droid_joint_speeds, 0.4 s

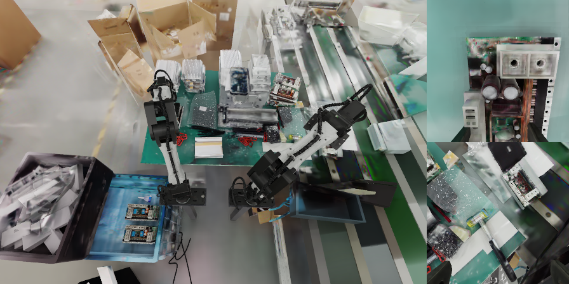R joints -53 76 79 -59 -6 -9, 215 -410 240, 41 -38 -83, -68 -74 0, 94. L joints 14 120 88 -49 3 17, 422 248 30, 17 -1 -98, -6 -100 0, 51. Camera -185 36 905, 46 -1 -89, 2 -100 2

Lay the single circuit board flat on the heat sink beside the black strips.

[0.00, 0.00, 0.00, 0.00, 0.00, 0.00, 0.00, -0.23, -0.58, -0.21, -0.23, -0.09, -0.43, 0.89]
